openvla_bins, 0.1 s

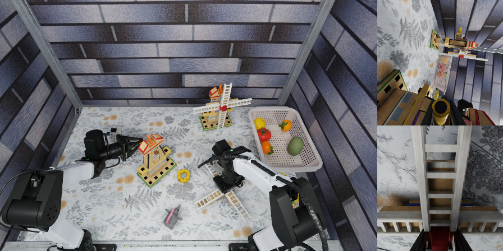R 151 256 854, 0 64 77, 86 -39 32, 30. L -207 70 888, 80 -26 54, 17 -77 -62, 18. Camera 874, 0 -64 -77

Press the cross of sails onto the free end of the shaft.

124 121 120 133 124 130 0 128 128 128 128 128 128 0
